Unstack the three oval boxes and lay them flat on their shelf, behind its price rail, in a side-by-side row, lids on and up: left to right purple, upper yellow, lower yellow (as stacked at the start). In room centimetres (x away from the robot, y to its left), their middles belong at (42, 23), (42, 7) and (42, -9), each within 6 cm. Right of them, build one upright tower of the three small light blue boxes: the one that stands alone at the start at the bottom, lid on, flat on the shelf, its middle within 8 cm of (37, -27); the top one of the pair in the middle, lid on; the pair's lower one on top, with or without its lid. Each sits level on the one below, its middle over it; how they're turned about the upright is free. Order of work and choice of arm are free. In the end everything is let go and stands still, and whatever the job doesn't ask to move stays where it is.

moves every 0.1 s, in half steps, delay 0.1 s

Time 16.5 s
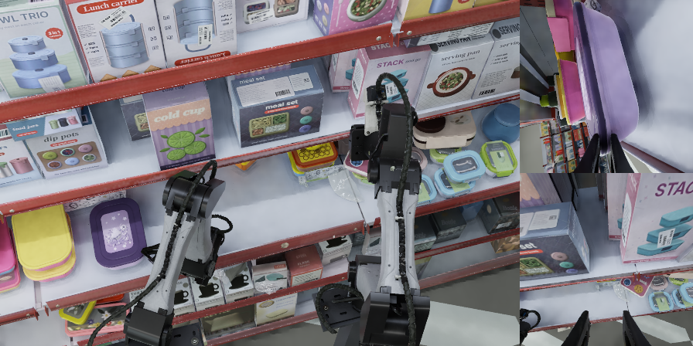C558 R549770445485557581599509512029 L423872422416536539532593483012

R541552518514548534500 L501512504500500500514
R543552518514550534500 L503508505500500500509
R543550518514550534500 L504506509502500499507
R541550516514550534500 L506510508
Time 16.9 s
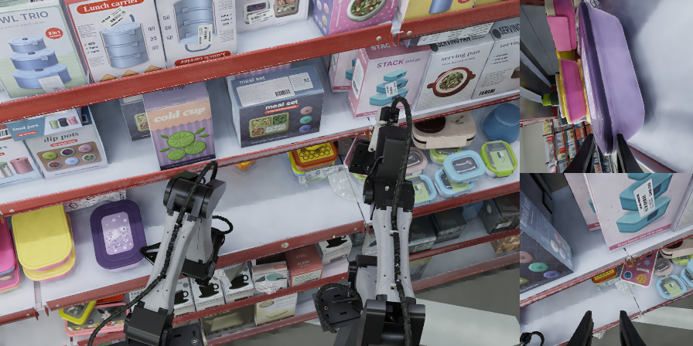C558 R554784445495555583597524490026 L423872422414534539530594484021

R541550516517552533500 L505514503497502493515
R544550514517552533500 L505516503498502491515
R544552514517552533500 L508514502496504491508
R542550514517552533500 L509512498498504491500
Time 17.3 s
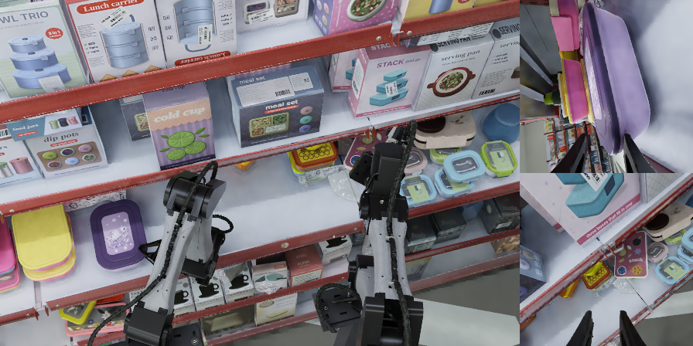C558 R560797445507554584587539468026 L423872422414533539529594485035

R541548516519552533500 L513504487498504491500
R539554516519550533500 L518494476496504491500
R539558516519550533500 L516482469496502493500
R539556517521550532500 L510470467496502493500
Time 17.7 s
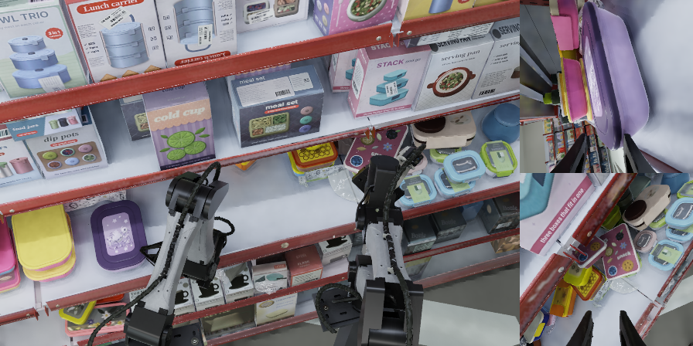C558 R565810445518555581569551449026 L424872420414533540529594484035

R538550521524552530500 L498458473500500492500
R538548523528552529500 L490454471500498490500
R527514523530538521500 L494468482500500492500
R529510525532538520500 L484468490500500490500
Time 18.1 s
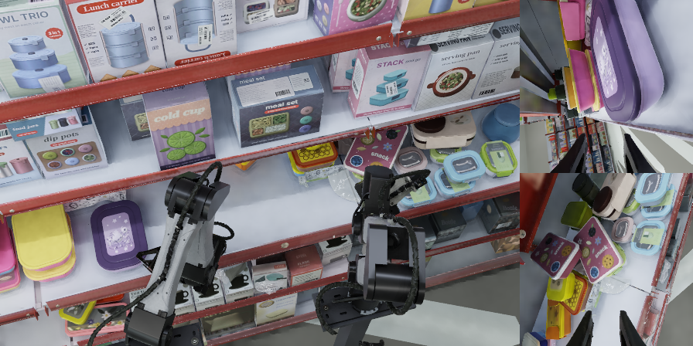C558 R570827444528561574547558434026 L422865414414534539529594483035

R531510534537542519500 L471464491498500489500
R525514526527534515500 L476470498498500489500
R524530518524536518500 L471468501497502487500
R528514529537540519500 L470470507497504485500
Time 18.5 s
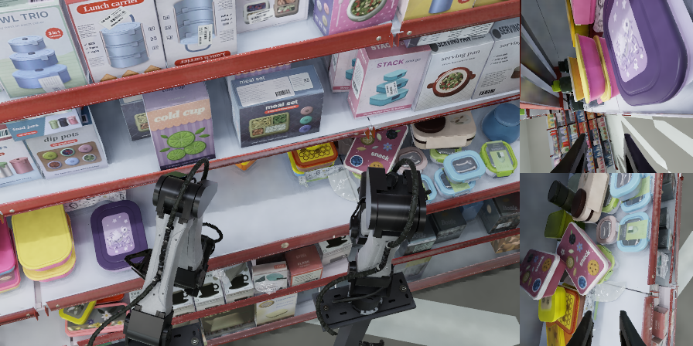C558 R573836445535562571530564429026 L417859410413533536529594483035

R524510528531534516500 L480476514500506484500
R524520528531536516500 L467482519497506485500
R526516539537540517500 L460490530495510485500
R520518529528532513500 L472494532497512485500
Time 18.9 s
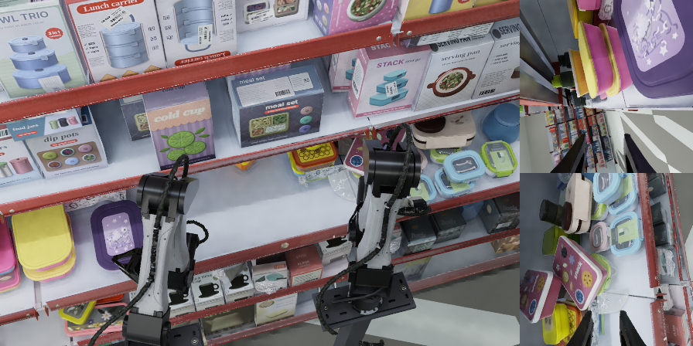C558 R575844446541560568512571430026 L410855408412536532532593483035

R521528524525536516500 L463494534497512485500
R523534524528540519500 L460494540497514485500
R519536515519534515500 L472496541499516485500
R519550507516536518500 L461498542499514485500
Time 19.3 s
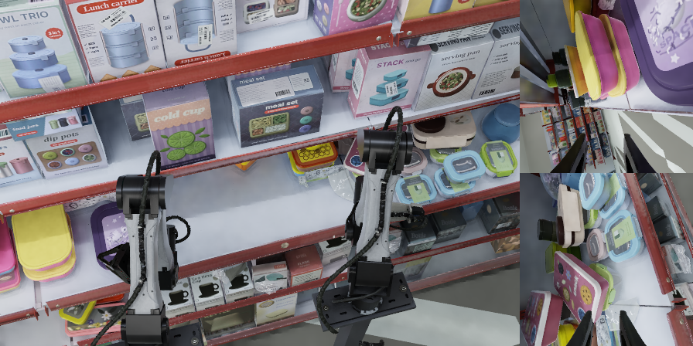C558 R578852450547558567495577437026 L401854408412539528535592481035

R521550507518540519500 L459502552499516485500
R519548498511532515500 L472502551501518486500
R519550498509532514500 L474500549505516489500
R517544496509530512500 L485500548504518491500
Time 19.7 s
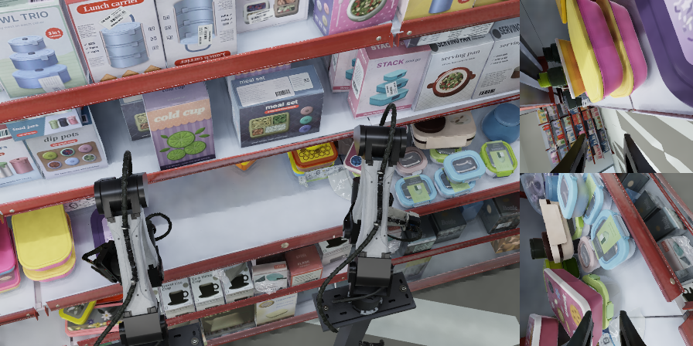C558 R580860453551558564478580445026 L393856409413543524539590478035

R518552492507530514500 L487500546506518493500
R515550487504526511500 L486500540506516493500
R517538490501520506500 L490504535506514493500
R520532486498516501500 L495508532504514493500
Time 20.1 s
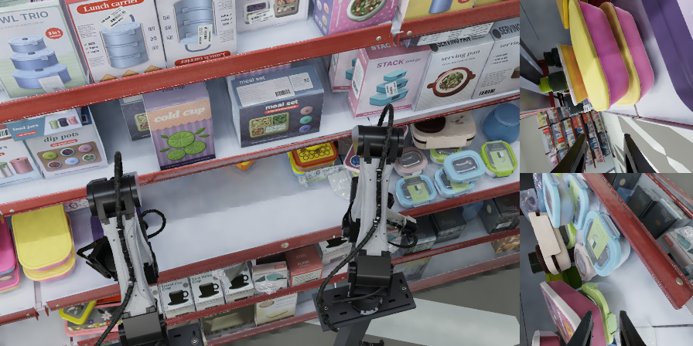C558 R581865456554557562466582454026 L389855412414544526539590478035

R522530487496512499500 L497510530506514493500
R520530484494510499500 L499510529503514495500
R523528483495510497500 L498508526503514495500
R520524486495508497500 L497506528505514495500
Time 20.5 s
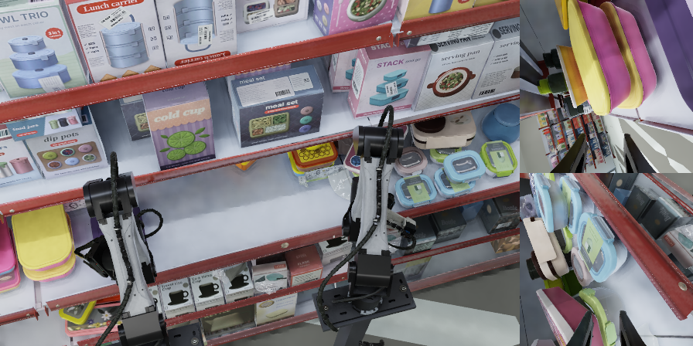C558 R583869457555557561464582456026 L388856413414543526538590477035

R519522490497508497500 L497506528506514493500
R515516487497506497500 L500506527506514493500
R512514484495506497500 L504504528506514493500
R508512481495504497500 L506504526506514493500
